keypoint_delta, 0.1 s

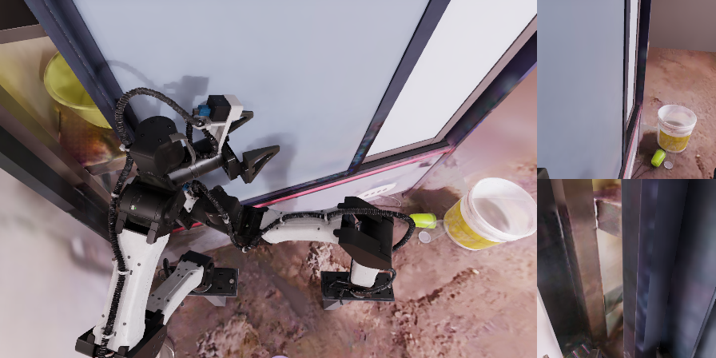R -237 654 325, -89 11 44, 44 -1 90, 31. L -8 429 343, 86 3 51, 51 -3 -86, 91. Camera 909, 2 87 49, 100 -2 0

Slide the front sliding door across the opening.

R459506494503505502498505494 L500500500502500496498500504
